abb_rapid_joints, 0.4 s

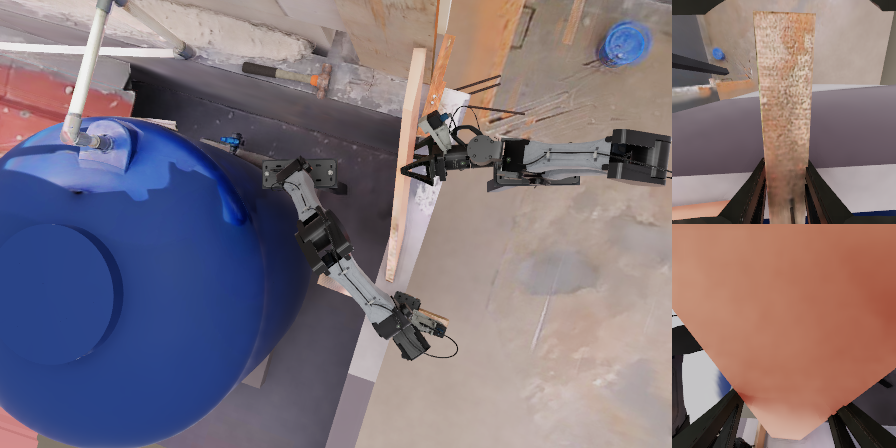R joints 83 55 11 36 -10 53, 9 15 179, -5 99 -14, 59 -8 -81, 78. L joints -143 131 101 -53 -4 -32, -367 20 16, -7 -13 -99, -94 35 1, 36. Camera -122 -3 1400, -1 15 -99, 0 -99 -15
T_ROB_R: MoveAbsJ [83.3,55.4,10.9,36.0,-9.7,53.1], vmax, fine, tool0;
T_ROB_R: g_MoveTo 78.3;
T_ROB_L: MoveAbsJ [-143.2,130.6,101.2,-52.9,-3.9,-32.2], vmax, fine, tool0;
T_ROB_L: g_MoveTo 35.7;

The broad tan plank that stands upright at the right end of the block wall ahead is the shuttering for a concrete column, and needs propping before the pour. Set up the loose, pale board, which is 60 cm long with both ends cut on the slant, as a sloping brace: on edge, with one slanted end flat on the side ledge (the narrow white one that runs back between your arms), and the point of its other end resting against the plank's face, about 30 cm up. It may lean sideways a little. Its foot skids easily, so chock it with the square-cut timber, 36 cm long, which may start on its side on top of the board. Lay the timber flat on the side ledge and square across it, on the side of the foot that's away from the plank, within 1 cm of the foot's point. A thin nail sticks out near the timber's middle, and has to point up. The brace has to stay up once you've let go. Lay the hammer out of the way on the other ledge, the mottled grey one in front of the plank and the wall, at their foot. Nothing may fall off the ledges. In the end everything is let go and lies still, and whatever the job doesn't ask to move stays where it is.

T_ROB_R: g_MoveTo 36.8;
T_ROB_L: MoveAbsJ [-142.0,126.8,98.3,-52.3,-5.7,-33.4], vmax, fine, tool0;
T_ROB_L: g_MoveTo 0.0;
